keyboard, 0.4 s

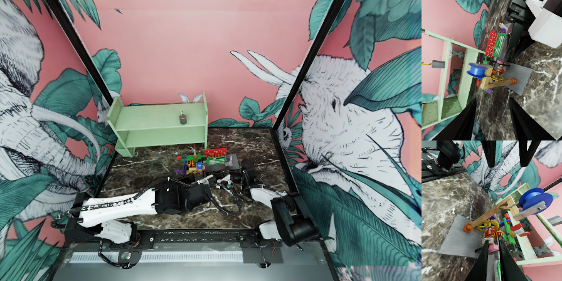R 21 726 360, -98 15 14, -1 -73 68, 15. L -62 639 296, 12 62 77, 36 70 -62, 52. Camera 891, 2 77 63, 100 -2 0

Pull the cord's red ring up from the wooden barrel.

R> a2 f14 w24 k16 q2 l1 x1 L> a18 f29 s15 i2 q1 l15 x1
